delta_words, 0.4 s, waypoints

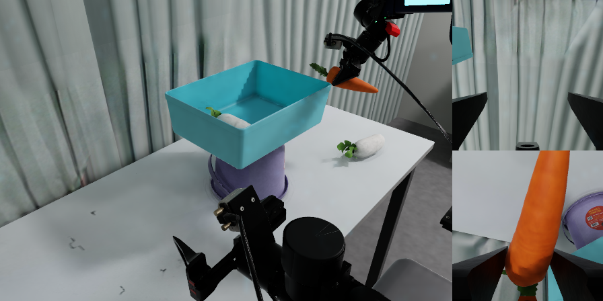R 308 409 1004, -47 86 17, -34 0 -94, 50. L -33 387 406, -73 3 69, -68 6 -73, 96. Camera 648, 0 54 84, 100 1 0

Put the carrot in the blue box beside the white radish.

R left 70 up 90 near 50 tipaway 1 cw 20 tipleft 3 close 27 L left 1 down 1 tipaway 0 open 1
